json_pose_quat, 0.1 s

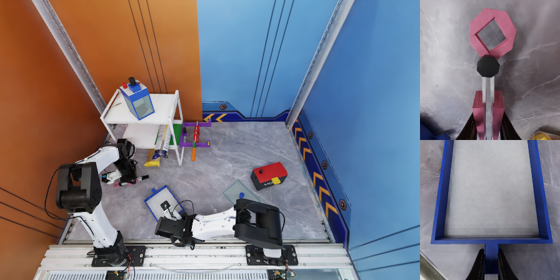R 125 91 30, 46 36 -81, 64 -77 2, 14. L 326 326 36, -2 0 -100, 95 32 -2, 24. Camera -125 -63 879, 64 0 -76, -1 -100 -1
{"right": {"position": [0.125, 0.091, 0.030], "rotation": [0.094, -0.894, -0.329, -0.290], "gripper": 0.014}, "left": {"position": [0.326, 0.326, 0.036], "rotation": [0.007, -0.584, -0.812, 0.007], "gripper": 0.024}}

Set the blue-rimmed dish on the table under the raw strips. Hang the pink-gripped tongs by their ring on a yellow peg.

{"right": {"position": [0.127, 0.095, 0.050], "rotation": [0.108, -0.890, -0.320, -0.305], "gripper": 0.000}, "left": {"position": [0.329, 0.326, 0.051], "rotation": [-0.003, -0.584, -0.811, 0.000], "gripper": 0.000}}
